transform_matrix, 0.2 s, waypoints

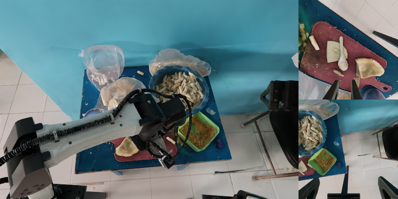R 272 -352 315, 46 1 -89, -1 -100 -2, 94. L 190 -7 112, -1 -1 -100, -65 76 0, 20. Camera 29 -20 735, 46 3 -89, 6 -100 0
right matrix: 0.890 -0.008 0.456 0.272 -0.015 -1.000 0.012 -0.352 0.456 -0.018 -0.890 0.315; gripper: 0.094
left matrix: -0.764 -0.645 -0.009 0.190 -0.645 0.764 -0.006 -0.007 0.010 0.001 -1.000 0.112; gripper: 0.020

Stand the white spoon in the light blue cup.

left matrix: -0.781 -0.625 -0.006 0.190 -0.625 0.781 0.002 -0.020 0.003 0.006 -1.000 0.092
